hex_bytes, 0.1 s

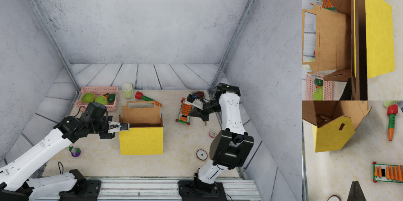R 214 617 447, -64 75 17, 26 1 96, 0. L -158 623 368, 50 76 42, 2 48 -88, 2. Camera 875, 0 75 66, 100 -1 0

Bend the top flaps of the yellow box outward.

800800800800800800FFF82387B7DD85180A844FFF
